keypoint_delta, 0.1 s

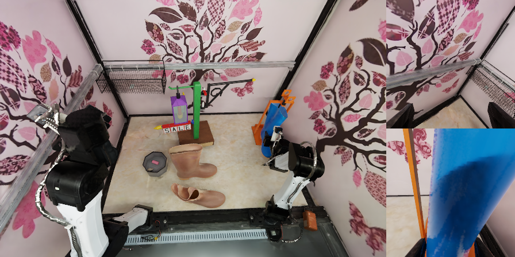R 496 777 604, 15 11 98, 99 -10 -14, 52. L -335 327 297, -74 11 66, 59 -37 72, 88. Camera 911, 0 77 64, 100 0 0

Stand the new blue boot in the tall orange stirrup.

R500506511544475496464483505 L500500500503498503497502497
